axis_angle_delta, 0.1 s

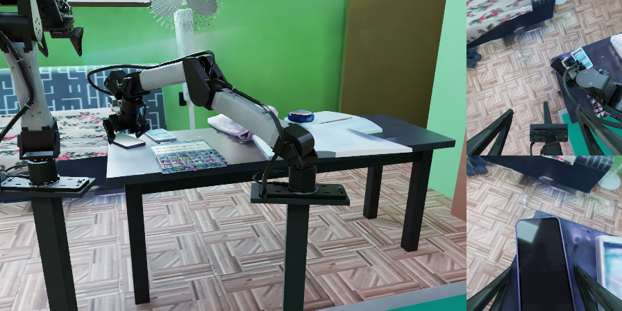R 369 231 17, 48 36 -80, 65 -76 6, 88. L 273 355 296, 45 -2 -89, 1 -100 3, 92. Camera -906 -213 393, 95 7 -32, 7 -100 0

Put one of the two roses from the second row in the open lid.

right position: -1.2 0.3 2.1; rotation: 0.08 0.38 0.92 2.6; gripper: 9.0
left position: 0.0 0.0 0.0
